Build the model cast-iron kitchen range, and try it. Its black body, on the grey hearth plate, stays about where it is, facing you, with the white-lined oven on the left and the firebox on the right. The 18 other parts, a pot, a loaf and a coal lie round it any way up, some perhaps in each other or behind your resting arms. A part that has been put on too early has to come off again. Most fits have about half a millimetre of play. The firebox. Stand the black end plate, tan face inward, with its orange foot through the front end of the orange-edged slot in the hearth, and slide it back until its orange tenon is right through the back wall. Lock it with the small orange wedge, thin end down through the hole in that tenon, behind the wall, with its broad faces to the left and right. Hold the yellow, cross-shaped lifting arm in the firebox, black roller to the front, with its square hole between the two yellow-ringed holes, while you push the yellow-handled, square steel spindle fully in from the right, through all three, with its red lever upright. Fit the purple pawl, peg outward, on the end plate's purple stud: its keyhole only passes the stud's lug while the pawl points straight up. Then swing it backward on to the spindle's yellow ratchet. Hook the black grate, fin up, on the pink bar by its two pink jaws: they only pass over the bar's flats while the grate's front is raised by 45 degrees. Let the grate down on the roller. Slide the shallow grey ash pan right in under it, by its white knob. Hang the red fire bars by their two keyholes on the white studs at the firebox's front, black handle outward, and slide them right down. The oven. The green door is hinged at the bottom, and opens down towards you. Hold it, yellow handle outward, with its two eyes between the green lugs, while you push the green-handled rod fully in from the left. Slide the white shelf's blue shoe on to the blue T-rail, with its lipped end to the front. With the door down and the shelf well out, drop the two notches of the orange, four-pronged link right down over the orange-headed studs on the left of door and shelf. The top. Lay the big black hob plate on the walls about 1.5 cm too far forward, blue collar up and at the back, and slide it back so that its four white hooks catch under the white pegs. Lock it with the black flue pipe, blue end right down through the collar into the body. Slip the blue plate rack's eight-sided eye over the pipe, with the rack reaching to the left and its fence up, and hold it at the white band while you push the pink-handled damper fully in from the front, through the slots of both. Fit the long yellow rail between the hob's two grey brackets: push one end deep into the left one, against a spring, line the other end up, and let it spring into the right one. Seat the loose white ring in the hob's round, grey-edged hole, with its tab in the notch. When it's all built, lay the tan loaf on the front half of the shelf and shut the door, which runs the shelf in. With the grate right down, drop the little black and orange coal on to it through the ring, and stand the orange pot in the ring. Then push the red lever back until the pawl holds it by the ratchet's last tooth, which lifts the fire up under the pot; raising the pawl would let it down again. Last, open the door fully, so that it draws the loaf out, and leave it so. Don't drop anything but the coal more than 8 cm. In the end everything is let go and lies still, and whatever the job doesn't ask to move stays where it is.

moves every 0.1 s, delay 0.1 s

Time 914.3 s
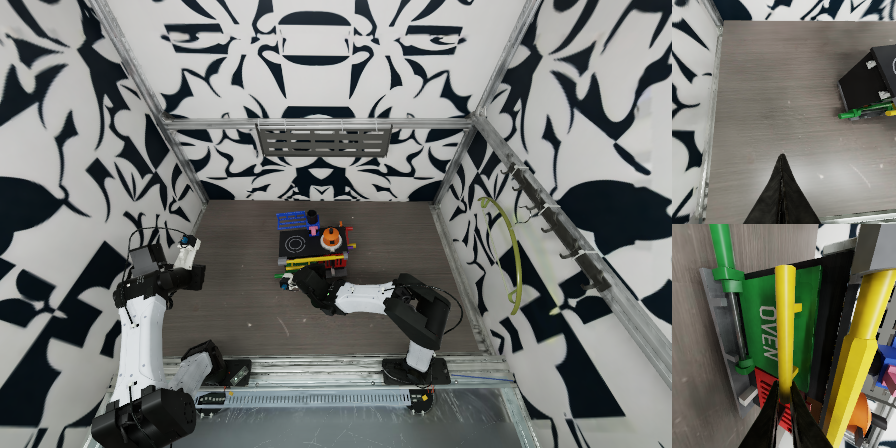C551 R483700362479552583495415552011 L399678343507577563599499489000

R503505483501499499500
R503506483
R503506482501499499500
R502505485
R502506485
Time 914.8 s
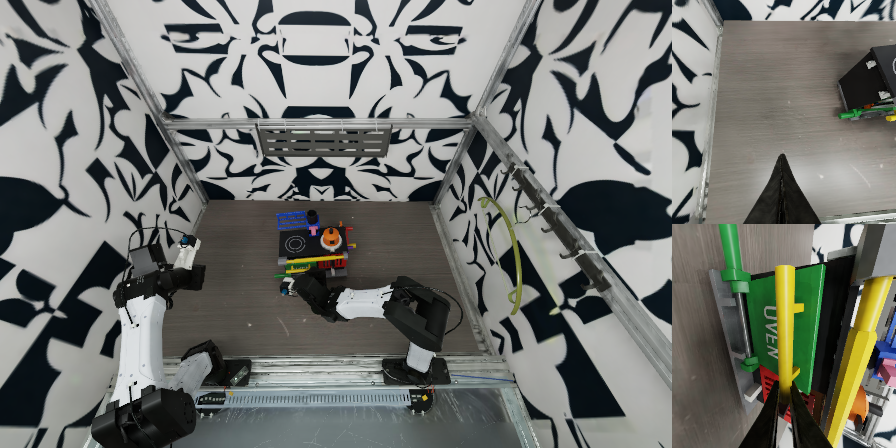C551 R483701359479548585496413549011 L399678343507577563599499489000

R502507486500499499500
R502508485
R502509485500499499500
R502508487
R502509486499498498500
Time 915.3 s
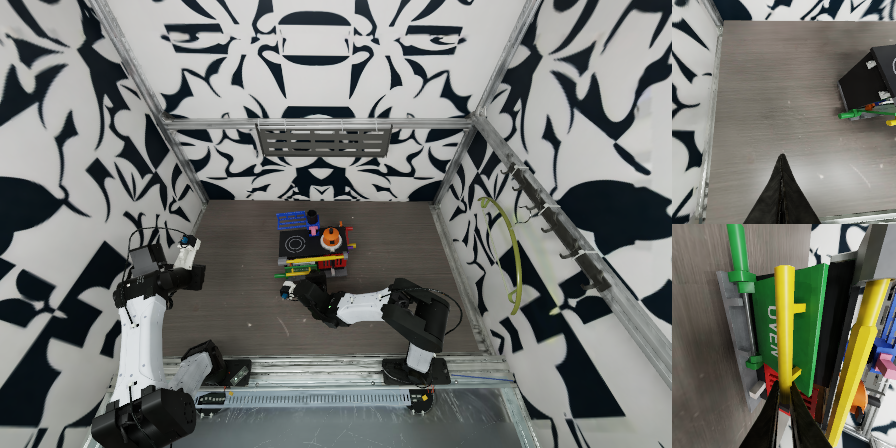C551 R483702357479546586497411546011 L399678343507577563599499489000

R500500500500500500500
R500500500
hold
R498500498
R499503498494498497505
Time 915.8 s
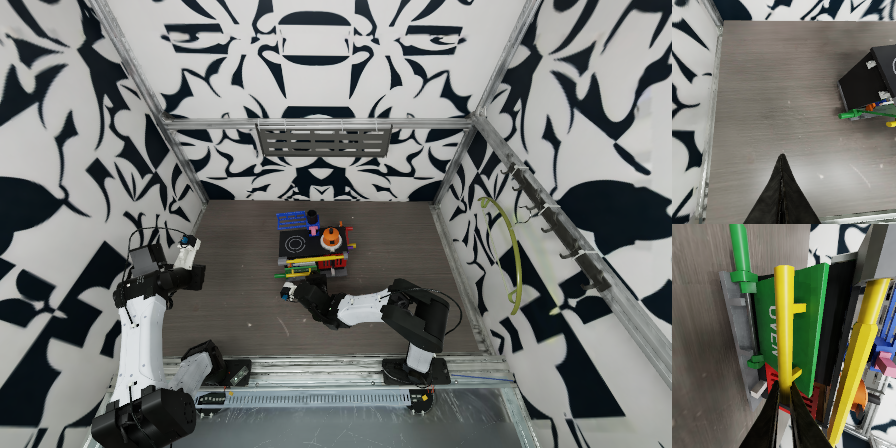C551 R483702357479545587497411546011 L399678343507577563599499489000

R500506497489497494505
R500506497489497494500
R499502494495498497500
R498500490500499501500
R498498490
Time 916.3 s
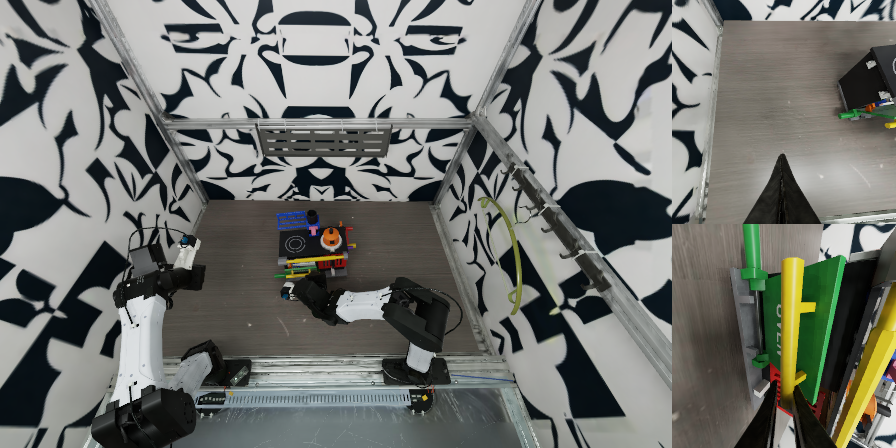C551 R483704357480551583493414551015 L399678343507577563599499489000

R499500489503500502500
R498500489503500502500
R499501489504500503500
R499500491503500503500
R499501492503500502500
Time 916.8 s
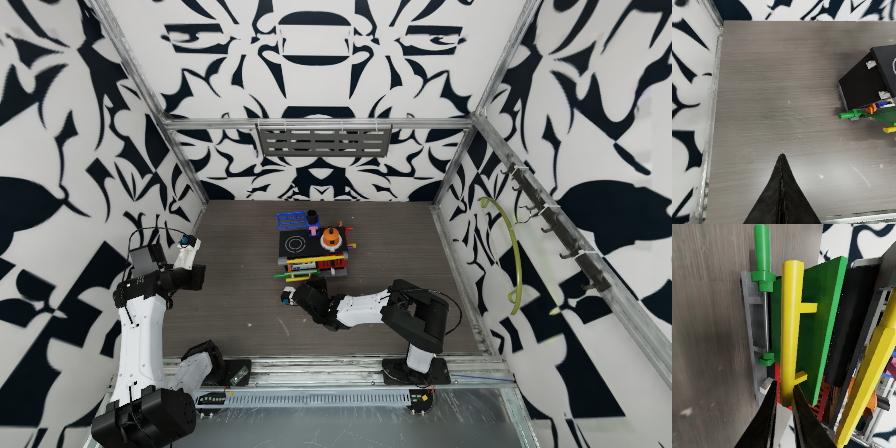C551 R484705354479549584493413549015 L399678343507577563599499489000

R499502493504501502500
R499503492504501501500
R500505492504501501500
R499506492503500501500
R499507492503500501500
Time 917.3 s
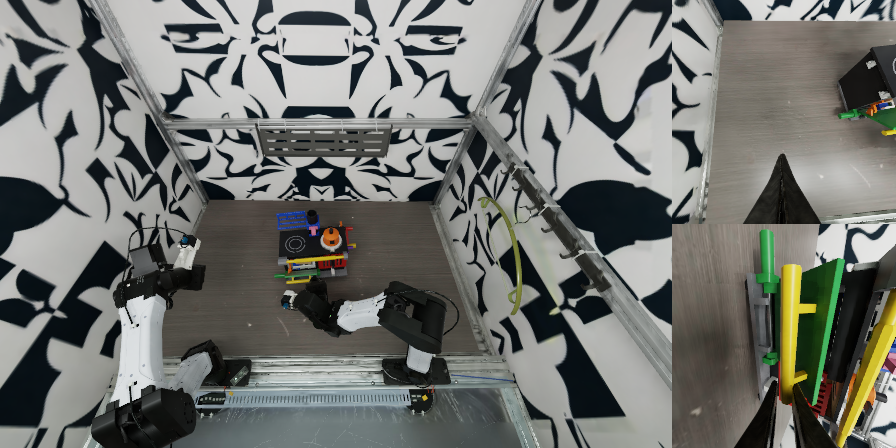C551 R484706352478546586494411546015 L399678343507577563599499489000

R499507492503500500500
R499507492503500500500
R499507492503500500500
R499507493503500500500
R499507493503500501500
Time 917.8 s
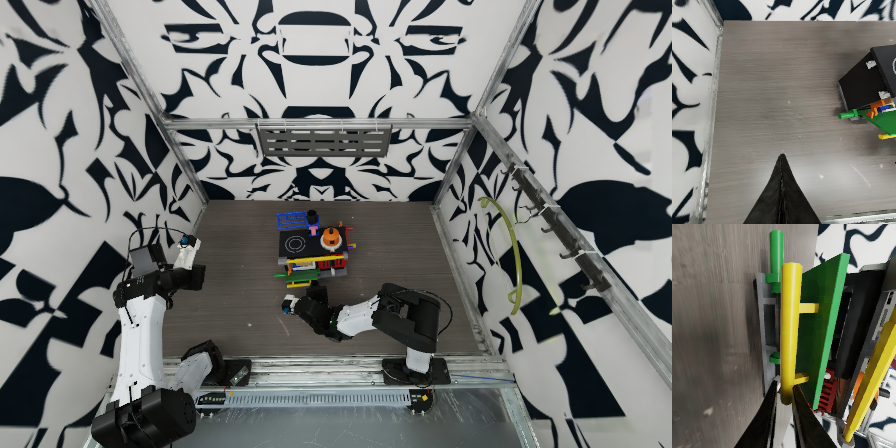C551 R484709350478543587494410543015 L399678343507577563599499489000

R499507494503500501500
R498506494504500501500
R498506495504500500500
R498506495504499500500
R498505495504499500500
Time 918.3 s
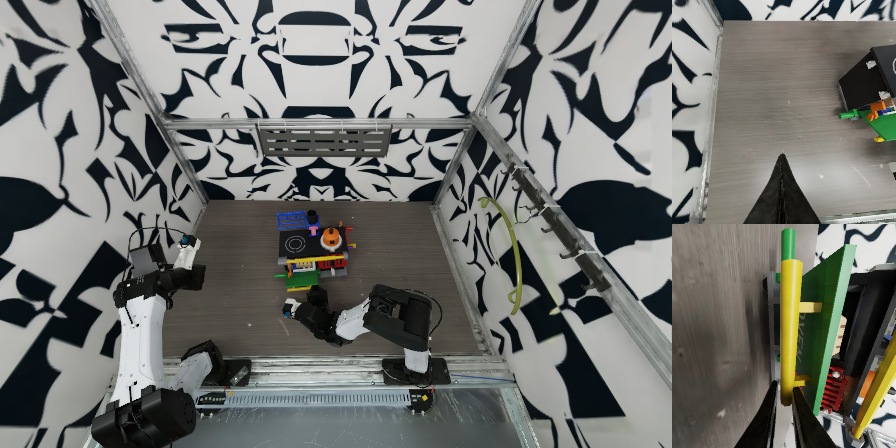C551 R484713348479541589495409541015 L399678343507577563599499489000

R498505495504499501500
R498505495503499500500
R498506495503499500500
R498506495503499500500
R498504496
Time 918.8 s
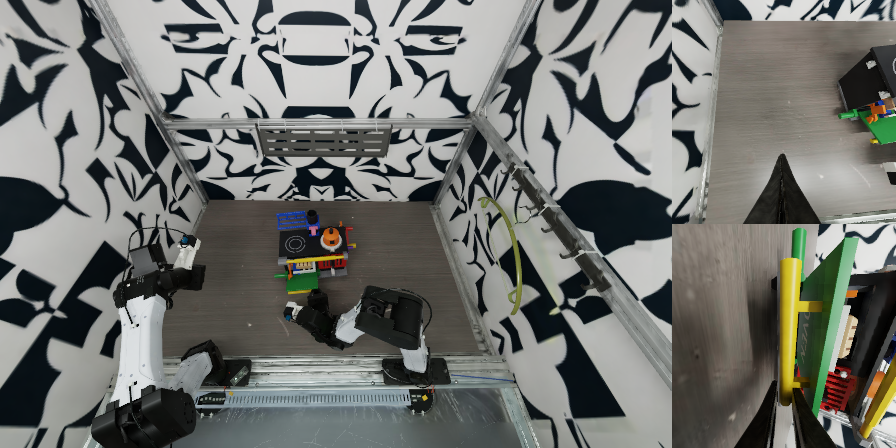C551 R485716347478539590495408539015 L399678343507577563599499489000

R498505496
R498504496503499500500
R498506496503499500500
R498507496503499499500
R498505497503500499500
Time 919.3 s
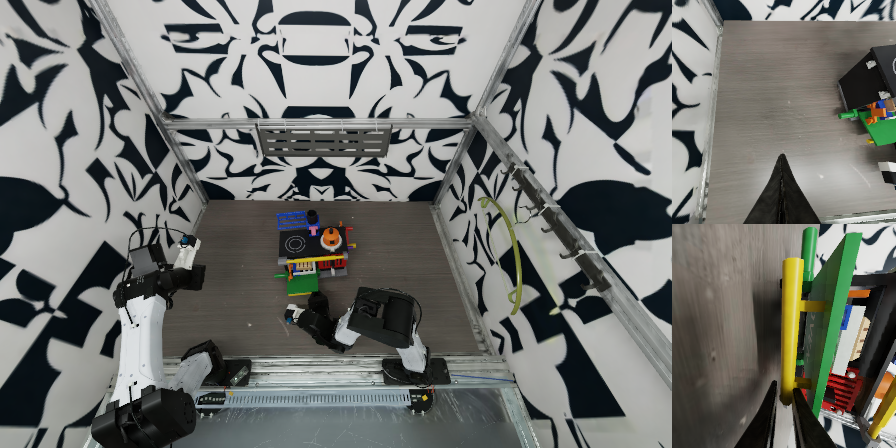C551 R485719347478537590495407537015 L399678343507577563599499489000

R498503497
R498502497
R498501497
R498501497
R498502497
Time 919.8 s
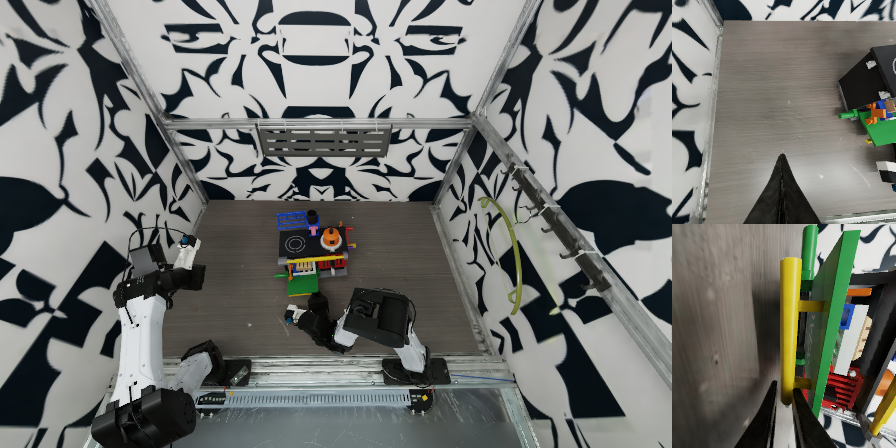C551 R485720347478535591496406535015 L399678343507577563599499489000

R498502497
R498501497
R498501498
R498501498
R498501498
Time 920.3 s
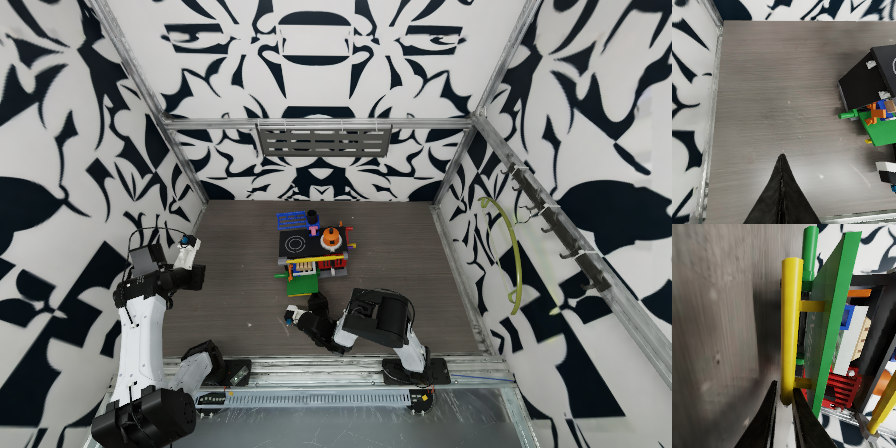C551 R485720347479534591495406534015 L399678343507577563599499489000

R498502498
R498501498
R498501498
R498501498
R499501498
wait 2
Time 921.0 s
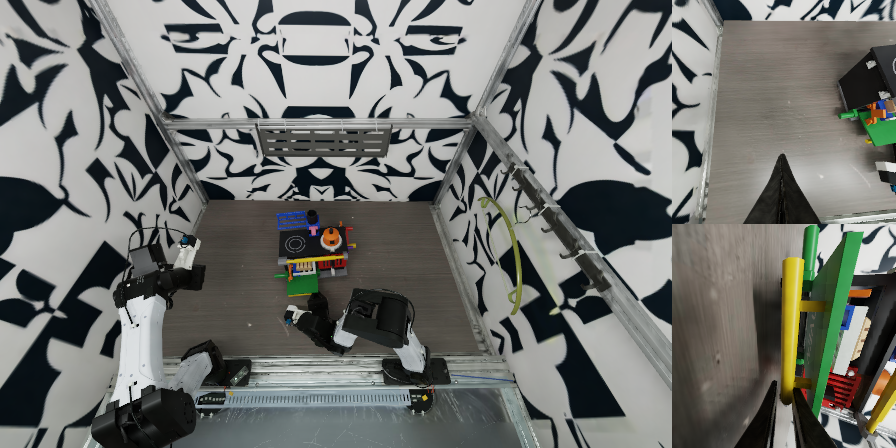C551 R485720347479534592494406534015 L399678343507577563599499489000

R501501496
R502500494
R504499492499500499500
R506498491
R506496496
R506491498500503504500
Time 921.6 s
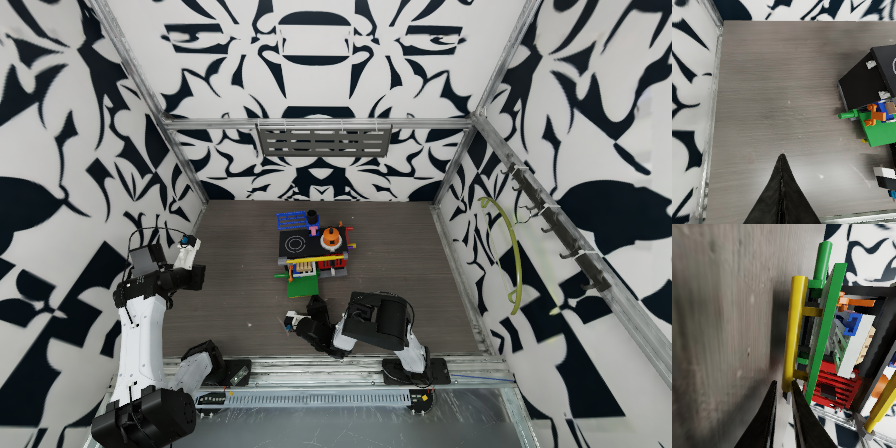C551 R484722342477537590488407535015 L399678343507577563599499489000

R508487502501506506500
R509485501502506506500
R510485501502506506500
R511484502503507506500
R513484502503507506500
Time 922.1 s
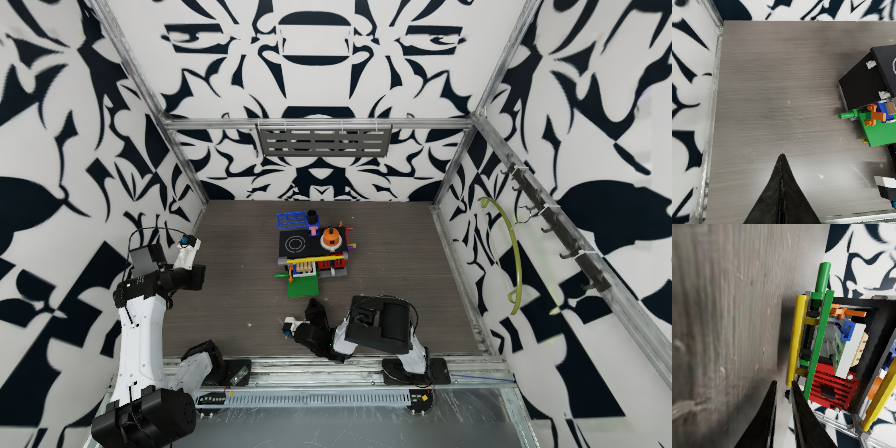C551 R482722338474539588487408537015 L399678343507577563599499489000

R513484502503508505500
R514484502503508505500
R513485505503508505500
R513486508503508505500
R513488510503508505500
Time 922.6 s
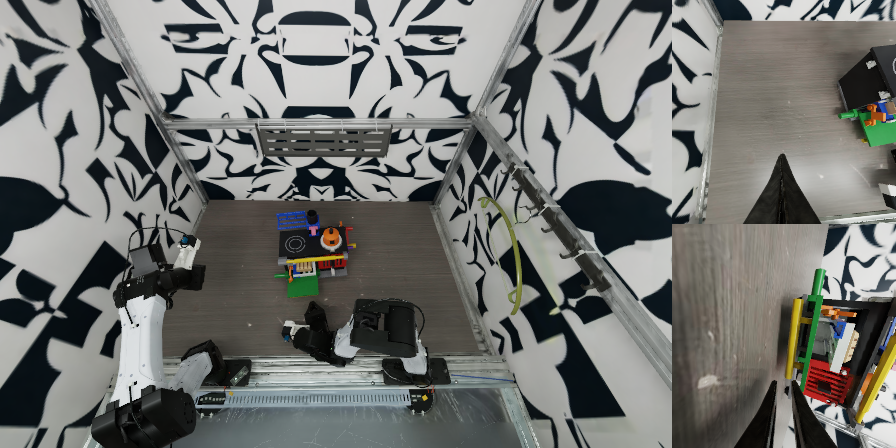C551 R482720335473539588487408537015 L399678343507577563599499489000

R513488511503508505500
R512487511504508506500
R512487511504508506500
R510489510503507505500
R506491508502505505500
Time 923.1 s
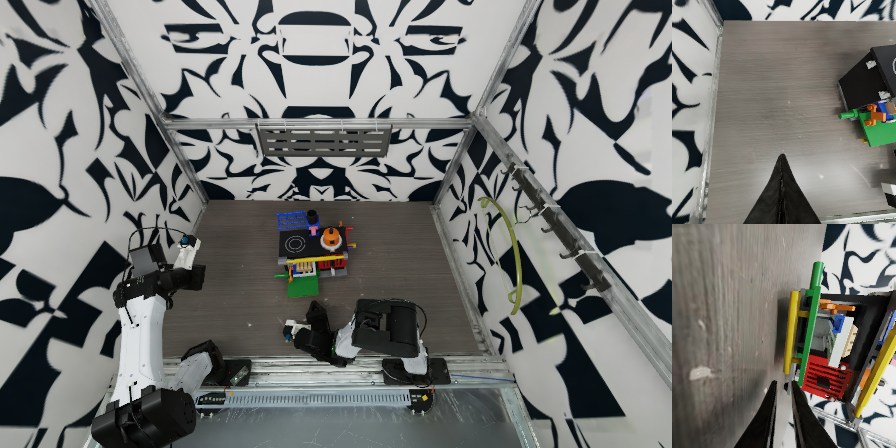C551 R484719336476538589488407536015 L399678343507577563599499489000

R503494506501503503500
R501498503
hold
hold
hold
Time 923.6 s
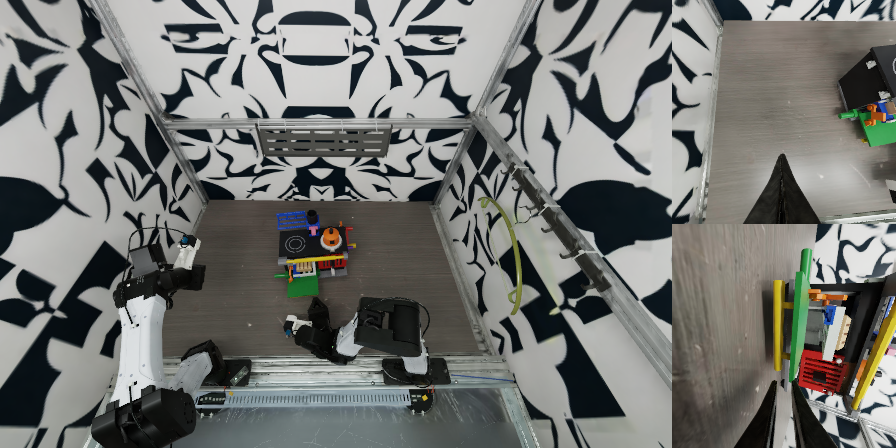C551 R485717338478535591493406535015 L399678343507577563599499489000

hold
R502498500499500498540 L500500500500500500540
R504495500499499496540 L500500500500500500540
R504492500498499496540 L500500500500500500540
R504493500498499496536 L500500500500500500540
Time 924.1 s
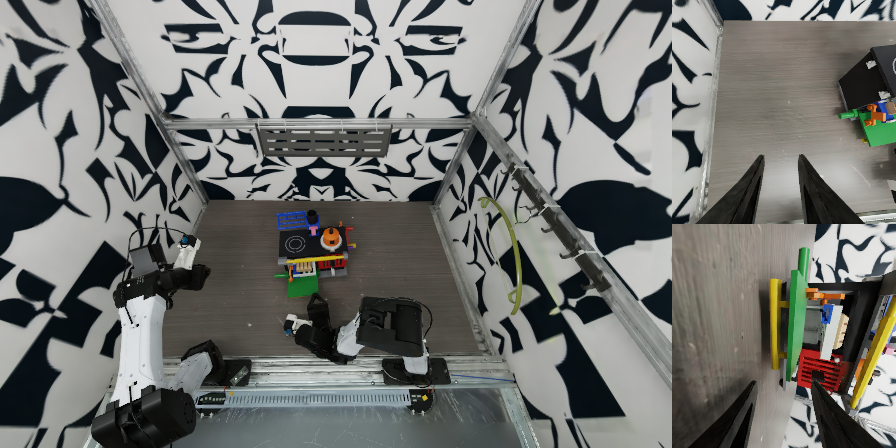C551 R486715338478535591494406535059 L399678343507577563599499489042

R504496499497498494527 L500500500500500500540
R503498499497497493510 L499500500500500500525
R504499498495496491500 L499500500500500500508
R505500497493494489500
R507497497491493488500
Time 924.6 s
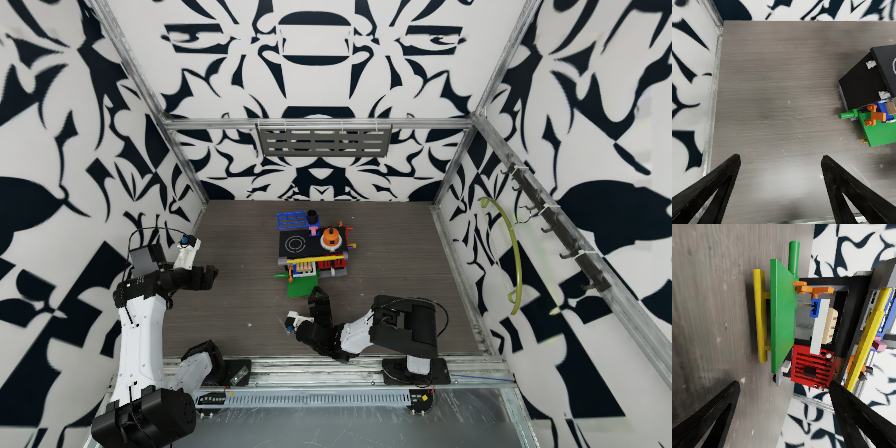C551 R488711339479537590492407536090 L399678343507577563599499489089

R508494497490492488500
R511493497488491489500
R512494497486490488500
R517497495482489488500
R521501492478488487500
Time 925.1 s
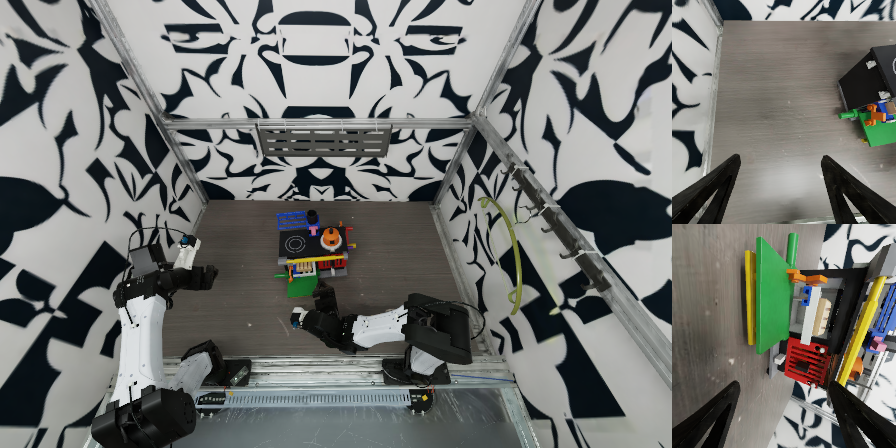C551 R493705340477548585485412545090 L399678343507577563599499489089

R525495492476489491500
R527489493474490496500
R531484495473494501500
R532483494473496505500
R532486488470498508500
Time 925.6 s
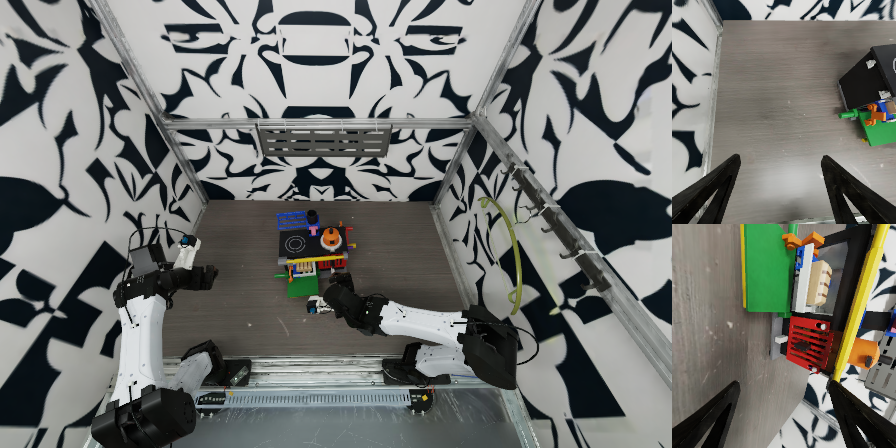C551 R505697343474565571486425564090 L399678343507577563599499489089

R532490482468500511500
R536484483467507518500
R539477486468514524500
R543471492472523528500
R544468496475528530500
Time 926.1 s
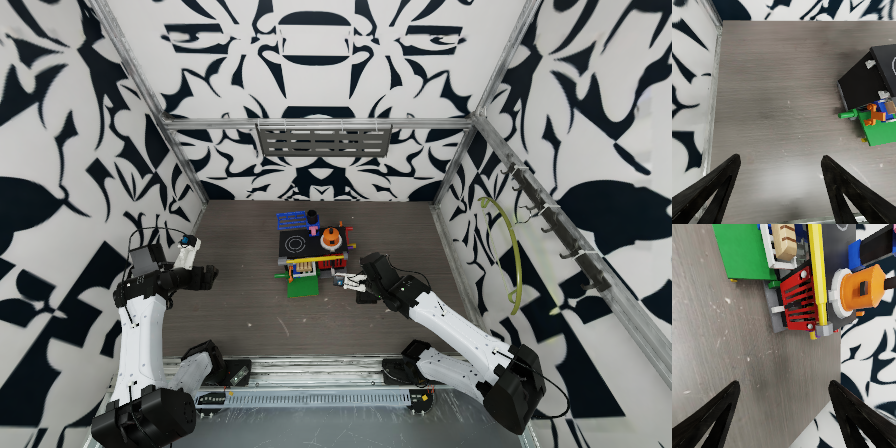C551 R525687346470577556515445582090 L399678343508577563599499489089

R544473497478531530500
R544476497481533530500
R543482495484534529500
R543484494486536528500
R543489493489537526500
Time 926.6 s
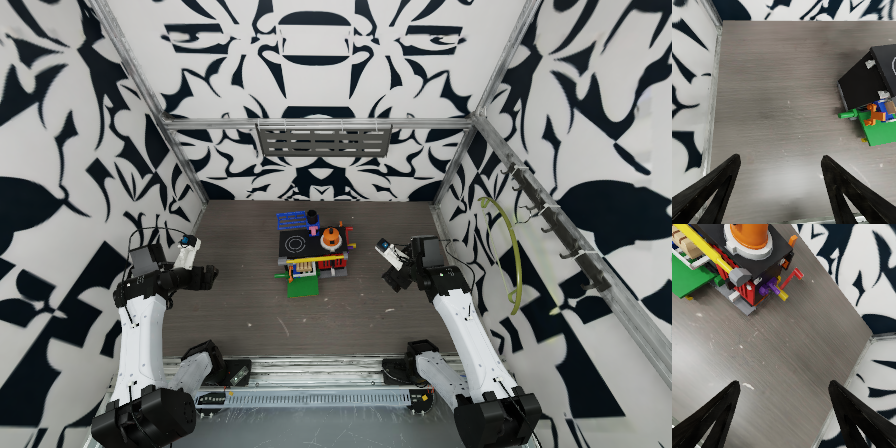C551 R551677350475577559571473565090 L399678343508577563599499489089

R544492492492538524500
R541498490495535520500
R539501489497532517500
R526510487497523513500
R516520485495515511500
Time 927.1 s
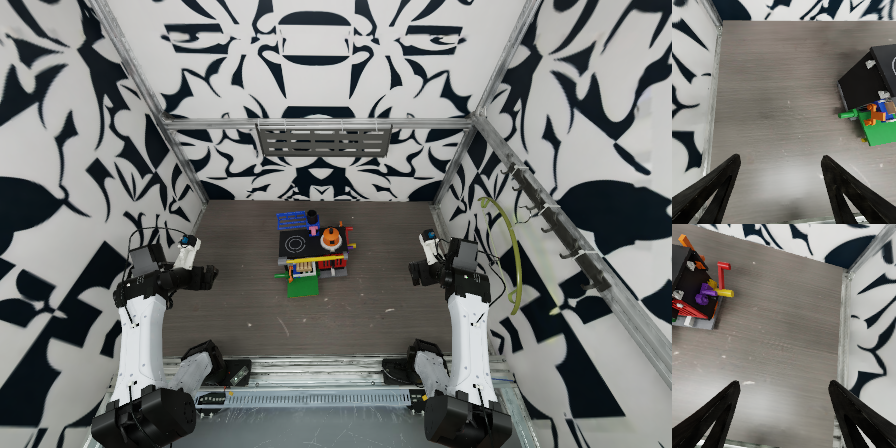C551 R574675347493576565598493519090 L399678343508577563599499489089

R502518489495506508500
R495509495497501506500
R492502499499498505500
R492502499499497505500
R492502499499497504500
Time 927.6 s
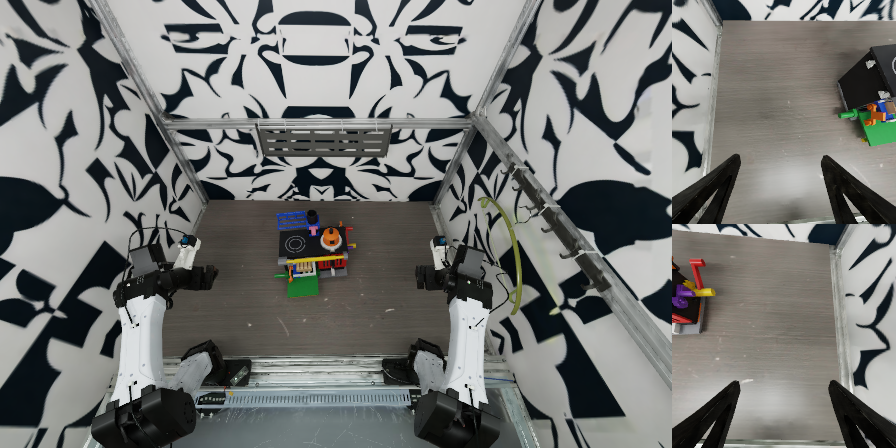C551 R578679344497578563600499507090 L399678343508577563599499489089

R491502499499497504500
R493502499499497504500
R495502499499498503500
R496502499
R498501499
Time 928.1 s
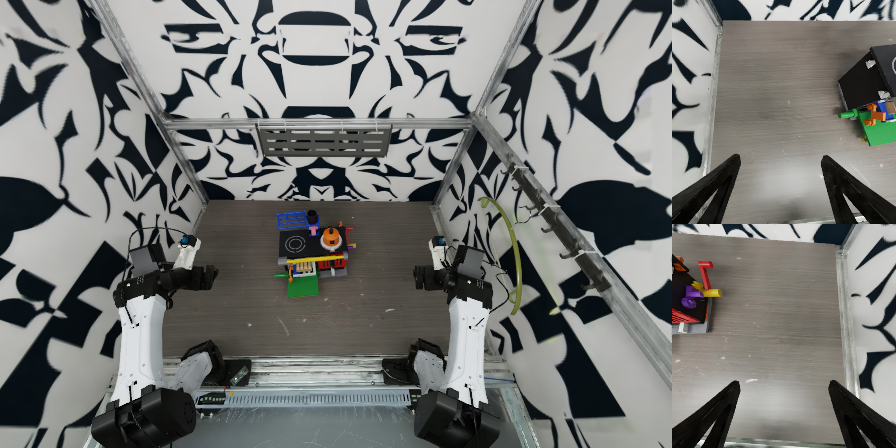C551 R576679344493577563600502509090 L399678343508577563599499489089

hold
hold
hold
hold
hold
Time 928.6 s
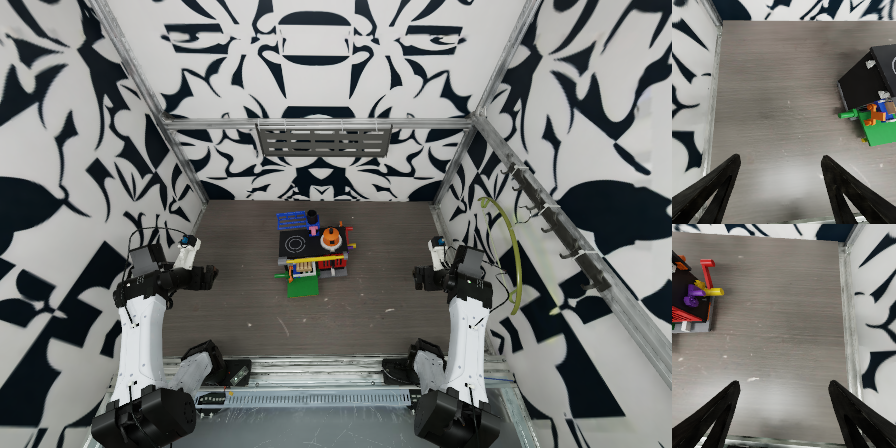C551 R576680344492578562600503509090 L399678343508577563599499489089

hold
hold
hold
hold
hold
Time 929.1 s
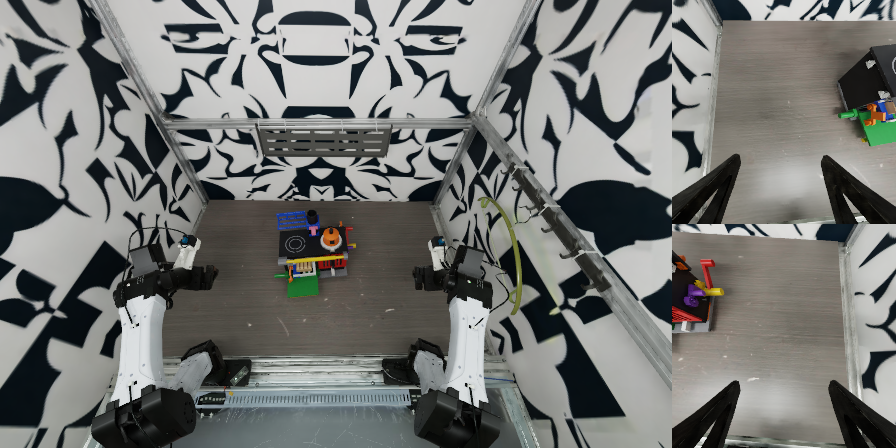C551 R576680344492578562600503509090 L399678343508577563599499489089

hold
hold
hold
hold
hold
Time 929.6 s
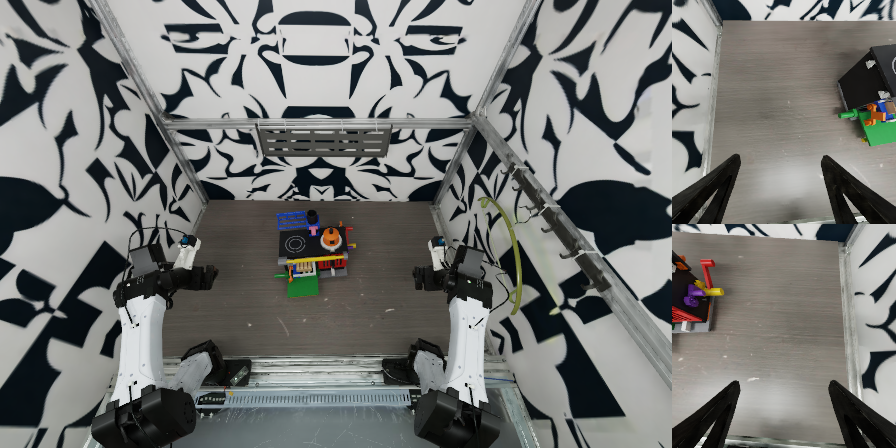C551 R576680344492578562600503509090 L399678343508577563599499489089

done
